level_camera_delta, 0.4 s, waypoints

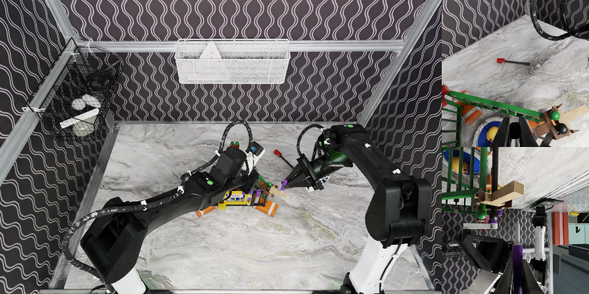R 192 680 410, -84 50 -22, 26 1 -97, 10. L 102 701 474, 61 53 59, 69 1 -72, 12. Camera 891, -1 78 63, 100 1 0

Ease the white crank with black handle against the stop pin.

R500500500500500500490 L517501491499503500489
